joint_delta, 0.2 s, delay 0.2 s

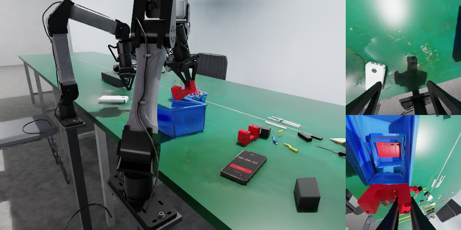R joints 40 117 120 -86 15 -53, 341 -76 182, 24 -12 -96, 97 4 24, 21. L joints -6 88 70 -68 2 18, 276 280 113, 6 -3 -100, -40 -92 0, 92. Camera -200 -702 361, 56 75 -35, 80 -60 0

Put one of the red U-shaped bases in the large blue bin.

R506522552478535529479 L654478447547542751501
